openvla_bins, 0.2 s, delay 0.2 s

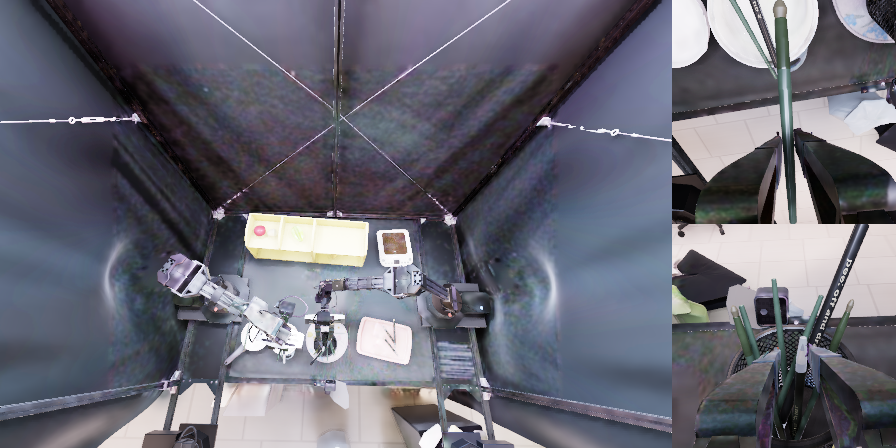R -41 455 1032, -2 100 -10, -100 -2 0, 15. L -188 424 944, -7 58 81, 99 17 -3, 7. Camera 1248, 2 -44 -90

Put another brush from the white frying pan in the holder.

139 112 119 135 129 129 62 128 128 128 128 128 128 0
